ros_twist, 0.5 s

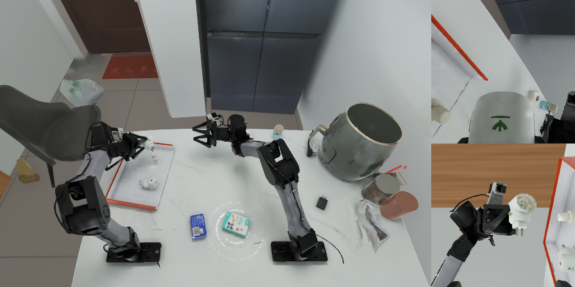R 440 81 176, 2 100 3, -2 3 -100, 68. L 403 306 165, 62 -54 -57, 37 -44 82, 44. Camera -166 -24 980, 57 2 -82, 0 -100 -3

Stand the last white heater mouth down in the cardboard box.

right_twist: {linear: {x: -0.002, y: 0.003, z: 0.000}, angular: {x: -0.01, y: 0.00, z: 0.01}}
right_gripper: {position: 0.068}
left_twist: {linear: {x: -0.036, y: 0.142, z: -0.078}, angular: {x: 0.63, y: 1.04, z: 0.72}}
left_gripper: {position: 0.000}
